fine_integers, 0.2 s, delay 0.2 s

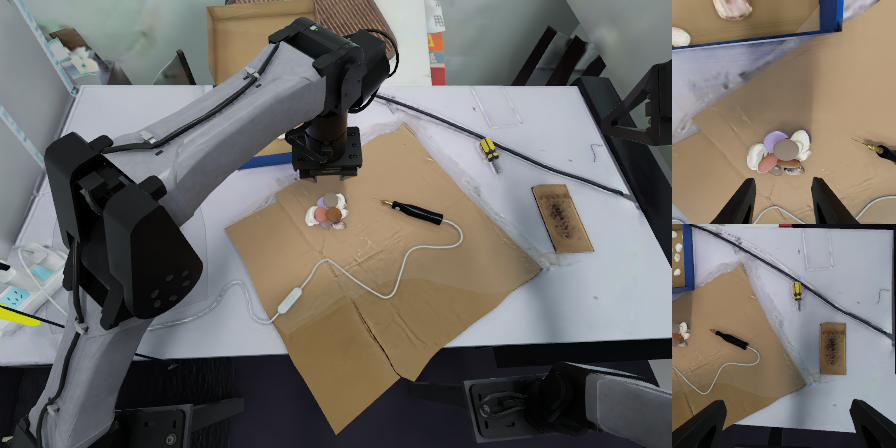R 276 -351 316, 47 2 -88, 1 -100 -2, 92. L 376 -17 95, 11 -4 -99, -1 -100 3, 42. Camera 61 7 564, 42 -6 -90, -7 -100 3
27609,-35051,31624,-30309,-124,-7559,9200,37619,-1721,9451,31016,-174,1687,4219

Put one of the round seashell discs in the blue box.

27608,-35051,31626,-30309,-125,-7559,9200,36627,-2614,6730,31312,-7,597,4127
